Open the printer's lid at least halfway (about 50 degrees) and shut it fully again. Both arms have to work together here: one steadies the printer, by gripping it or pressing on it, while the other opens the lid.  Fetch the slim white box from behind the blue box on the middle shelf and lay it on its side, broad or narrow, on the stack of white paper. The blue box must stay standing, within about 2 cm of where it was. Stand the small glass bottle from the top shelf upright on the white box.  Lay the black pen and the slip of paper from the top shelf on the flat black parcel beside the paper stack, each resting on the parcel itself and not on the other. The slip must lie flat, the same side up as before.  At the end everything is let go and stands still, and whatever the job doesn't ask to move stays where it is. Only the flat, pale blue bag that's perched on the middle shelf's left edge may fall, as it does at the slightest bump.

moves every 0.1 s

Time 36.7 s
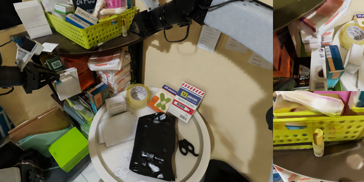C547 R500553376438549561571501571044 L434581345563549560569500427019

L502496498
hold
hold
hold
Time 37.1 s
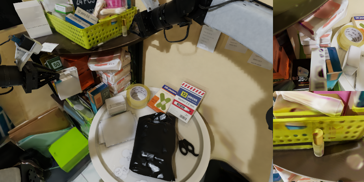C547 R500553376438549561571501571044 L434581345564548560568499427019

hold
R493503509506500505500 L505504496493498496490
R485508518512500511500 L510507491487495491490
R479507526517500515500 L515510486481493487490
R476496530520501518500 L518513483478492485490
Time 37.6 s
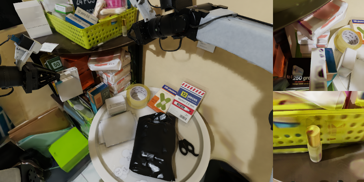C547 R497559381436540565571500570044 L436581343565548559571490430019

R476488529517500515500 L521517482475491484490
R475499526509500510500 L521518482473490483490
R478511519502499504500 L520519483473490483490
R480512514 L519519483473489484490
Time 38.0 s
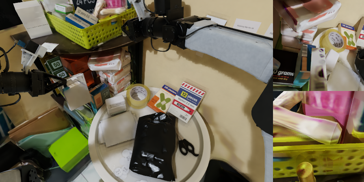C547 R492557388433527569572499570044 L443583338569548554572464440019

R487507506 L518521484473489484490
R491504502 L519521486474489484490
R494507500 L518522489475489484490
R494508500 L519522490475489485490
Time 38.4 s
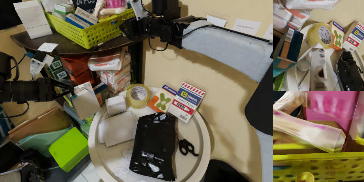C547 R490556389433525569571498570044 L449588332573549548568440458019

R494508500498499501493 L519523492476489485490
R494508500498499501493 L520523493477489485490
R494508500498499501486 L519525495477489485490
R495507501498500500486 L520525496477489485490
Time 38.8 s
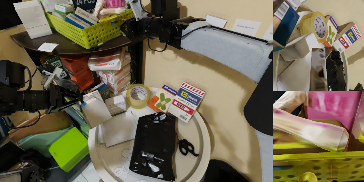C547 R489557389432526569571500570030 L456595328577547543559422480019

R497505501499500500486 L520524498478489485490
R499501501500500500486 L520524498478488485490
R501499500500500500487 L520522500479487485490
R501499500500500500489 L519519502480487485490
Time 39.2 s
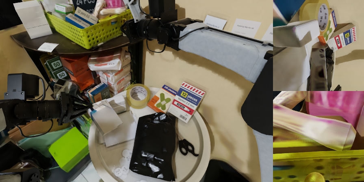C547 R489558389432526568571500570017 L464602325581544538546411504019

R501499500500500500493 L519514508483486484490
R502499500500500500493 L518511514486485483490
R502499500500500500493 L515520513489487487490
L511527510493490490490
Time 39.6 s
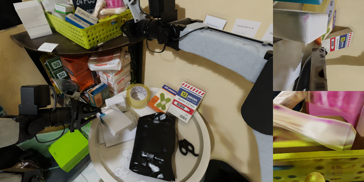C547 R489558389432526568571500570017 L470609325584538538531408523019

R502494499 L505532507496492496490
R503489498499500499490 L501533504498494499490
R504482498500500500490 L500525504501496501490
R504478498 L499520503501497501490
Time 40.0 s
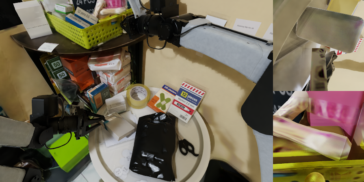C547 R489554389432525569571500570017 L471620324584539537528409532019

R503489498 L499511503503497502490
R502498498 L499506503503497502490
R502506499497500498490 L499504502502497502516
R502508499497500498490 L499505501501497502516
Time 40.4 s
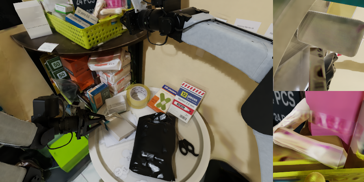C547 R489551389432524569571500570017 L471620325584538538527409530027

R502506500 L499506500500497502512
R502504500 L499506499500497502500
R501503500 L499506499499497502500
R500502500 L499505500
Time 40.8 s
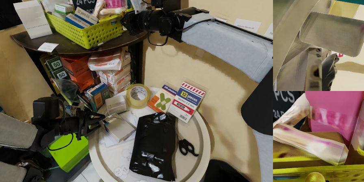C547 R489552388432526569571500570017 L471621325583539540528409530033

L499503501
hold
L494504488497503500500
L489508476495507500500
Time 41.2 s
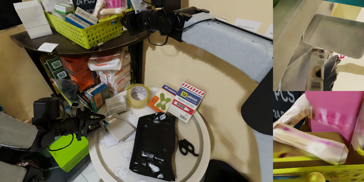C547 R489552388432526568571500570017 L470622324583540540529410531033

L479503467495507499500
L472497463495507498500
L480495467496507497500
L482487472496507497540
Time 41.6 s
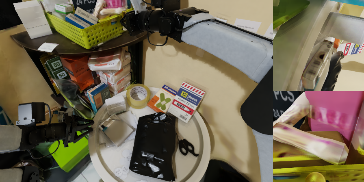C547 R489552388432527568571500570017 L461622318582542539530410533043

L482477479498506498540
L475467486501503499522
L477469488501502504500
L482467492503504508500
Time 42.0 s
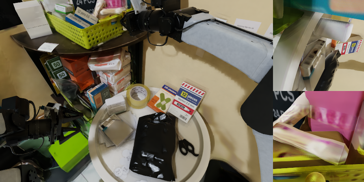C547 R489552388432527568571500570017 L451614319579545542535411529074

L490471494503505508500
L490470500505504511500
L489469504505503514500
L490472505505502512500
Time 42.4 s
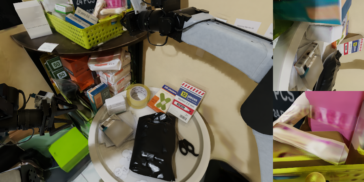C547 R489552388432527568571500570017 L447605322574551543547414521074

L488469508507502516500
L486469507506502518500
L484463510508502521500
L484460512509503523500
